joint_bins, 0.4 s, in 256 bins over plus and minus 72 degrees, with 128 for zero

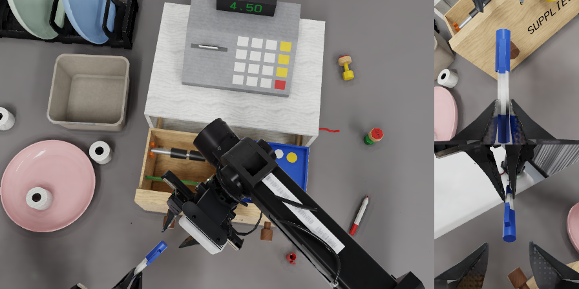R joints 42 114 105 -75 -52 -102, 205 66 180, -51 58 -63, 61 76 21, 38. L joints -95 59 41 -61 -53 -42, 131 134 144, 79 -15 -60, -49 -74 -46, 9. Camera 160 5 907, 28 0 -96, 6 -100 2

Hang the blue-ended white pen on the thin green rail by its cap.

131 127 119 139 125 133 111 128 128 128 128 128 128 0
